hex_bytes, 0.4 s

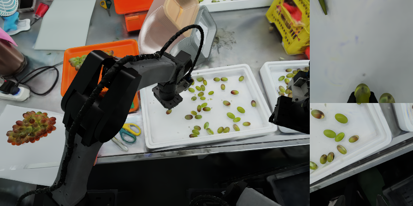R 322 462 160, 5 99 15, 94 1 -34, 34. L 21 625 292, -1 100 -1, 60 -1 -80, 15. Camera 654, -4 90 43, 100 4 0

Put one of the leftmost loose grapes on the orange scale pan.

800800800800800800A167EC7E965A7FF7FE800D94
